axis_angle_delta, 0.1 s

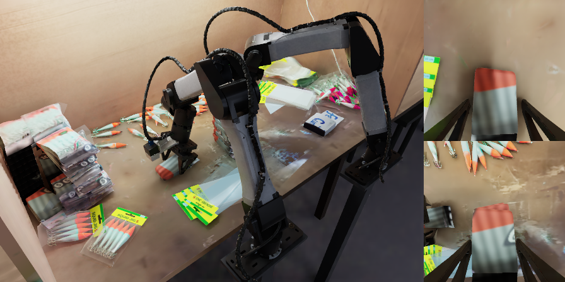R 349 46 126, 33 0 -94, 0 -100 0, 70. L 374 251 18, -3 34 -94, 100 8 0, 82. Camera -257 588 705, 61 -47 -65, -61 -79 -1

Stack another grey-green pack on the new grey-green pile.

right position: 0.0 -0.1 0.0; rotation: -0.55 0.42 -0.72 0.7; gripper: 8.9
left position: 0.0 -0.3 0.0; rotation: 0.09 -0.26 -0.96 0.1; gripper: 5.1
